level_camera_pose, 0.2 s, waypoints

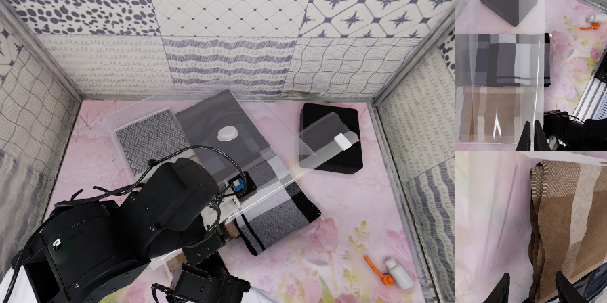R -49 719 30, -21 89 40, -44 -45 78, 48. L -12 446 89, 48 83 27, 50 0 -87, 3. Camera 766, 0 90 44, 100 0 0
R488680258479589540456455578048 L497612272548583527550500413003

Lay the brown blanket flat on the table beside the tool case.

R486681261479589541456455577048 L497612272548583527550500413000
